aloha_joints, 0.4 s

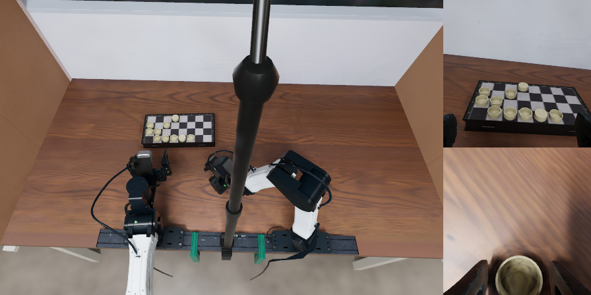R joints 53 105 39 12 2 5, 242 54 18, 41 45 -79, 74 -68 -1, 41. L joints 7 1 2 -7 4 -6, 239 264 206, 100 4 -8, 4 -99 10, 85. Camera -196 21 996, 51 1 -86, 3 -100 1
[0.124, 0.025, 0.039, -0.114, 0.069, -0.107, 0.92, 0.929, 1.824, 0.686, 0.217, 0.043, 0.084, 0.44]

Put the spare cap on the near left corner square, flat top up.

[0.124, 0.025, 0.039, -0.114, 0.069, -0.107, 0.76, 0.929, 1.824, 0.686, 0.217, 0.043, 0.084, 0.28]
